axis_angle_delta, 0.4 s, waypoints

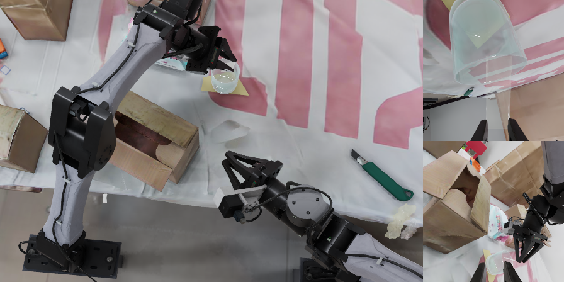R 201 -21 195, 59 79 -18, 57 -25 78, 19. L 444 -7 131, 1 -73 -69, 95 -21 24, 22. Camera -5 10 978, 30 1 -96, 8 -100 2

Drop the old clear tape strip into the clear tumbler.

right position: 0.0 0.0 0.0; rotation: 0.41 -0.86 -0.30 0.1; gripper: 2.0
left position: -0.1 0.2 -1.5; rotation: -0.37 0.93 0.03 0.4; gripper: 1.9
